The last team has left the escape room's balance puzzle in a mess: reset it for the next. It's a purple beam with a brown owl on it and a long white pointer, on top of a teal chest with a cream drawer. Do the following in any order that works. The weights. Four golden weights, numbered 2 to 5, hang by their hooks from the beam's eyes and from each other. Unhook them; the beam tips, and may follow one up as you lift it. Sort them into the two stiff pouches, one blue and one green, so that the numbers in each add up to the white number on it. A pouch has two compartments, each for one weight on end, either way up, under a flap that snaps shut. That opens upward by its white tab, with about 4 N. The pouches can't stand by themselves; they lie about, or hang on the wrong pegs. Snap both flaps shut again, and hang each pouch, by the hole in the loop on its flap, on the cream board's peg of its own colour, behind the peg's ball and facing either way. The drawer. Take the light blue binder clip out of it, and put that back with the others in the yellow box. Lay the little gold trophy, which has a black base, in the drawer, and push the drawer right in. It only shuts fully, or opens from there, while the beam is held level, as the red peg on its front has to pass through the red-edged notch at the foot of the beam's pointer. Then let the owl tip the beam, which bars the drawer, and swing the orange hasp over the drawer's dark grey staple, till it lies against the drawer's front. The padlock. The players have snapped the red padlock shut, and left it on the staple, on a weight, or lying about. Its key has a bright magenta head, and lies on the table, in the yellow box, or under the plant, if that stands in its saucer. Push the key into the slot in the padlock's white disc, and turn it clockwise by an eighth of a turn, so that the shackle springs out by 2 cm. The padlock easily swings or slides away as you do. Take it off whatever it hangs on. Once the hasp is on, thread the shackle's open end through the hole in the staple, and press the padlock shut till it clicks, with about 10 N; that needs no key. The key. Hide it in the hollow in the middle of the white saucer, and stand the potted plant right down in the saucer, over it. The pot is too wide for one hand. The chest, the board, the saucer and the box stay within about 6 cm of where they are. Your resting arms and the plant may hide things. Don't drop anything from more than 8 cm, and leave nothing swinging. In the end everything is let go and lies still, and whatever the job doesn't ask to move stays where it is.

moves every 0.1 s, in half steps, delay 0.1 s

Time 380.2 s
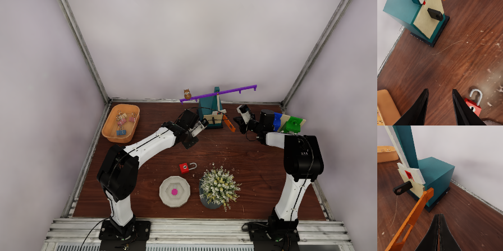C552 R563697420441540571573489567000 L504692383521584550556531424045

R488504487495496502500 L482548431458528546506
R495502491 L482546431458528546508
R498500495 L479546429458528546505
L474544429458528546508
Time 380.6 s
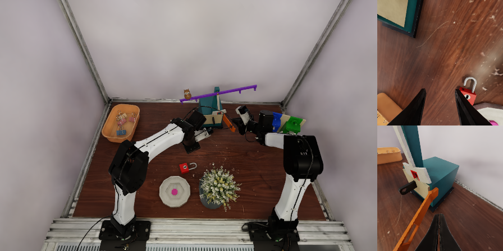C552 R561698419439540569572491569000 L505700376509595531538526411056

L472542429457528548506
R501494498 L472528441467522539500
R502494501 L472522446471520536505
R502492501 L469516447471518534505
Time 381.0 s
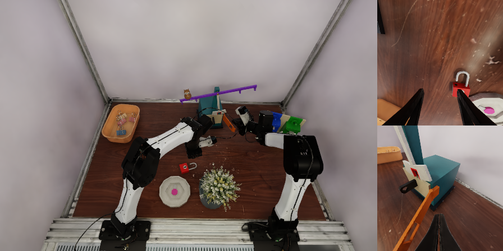C552 R561699418439541568572492569000 L506706371499598519526518405062

R501490503 L474514453474518533500
R501492503 L474512457476514529500
R501494503 L471510458478512528505
L472506463479512526505
